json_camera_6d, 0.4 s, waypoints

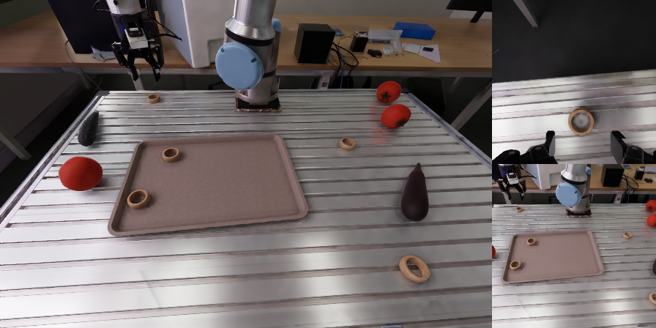R -320 -279 680, -3 69 72, 100 4 1, 64. Camera 369, 3 -69 -72
{"arm": {"position": [-0.320, -0.279, 0.680], "rotation": [0.023, -0.723, 0.690, 0.999, 0.037, 0.006], "gripper": 0.064}}

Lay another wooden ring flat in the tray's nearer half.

{"arm": {"position": [-0.321, -0.232, 0.732], "rotation": [0.023, -0.723, 0.690, 0.999, 0.036, 0.004], "gripper": 0.064}}
